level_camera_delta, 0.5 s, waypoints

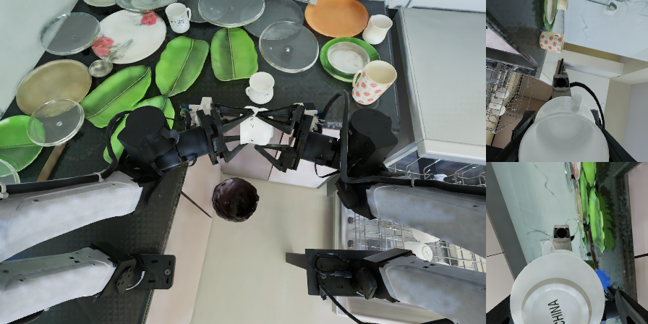R 33 396 219, -93 10 36, 1 97 -24, 91. L 1 391 229, 91 10 39, 1 -98 22, 69. Camera 553, -1 93 36, 100 1 0

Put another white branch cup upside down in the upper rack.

R499492510503503501501 L500497502501500500495
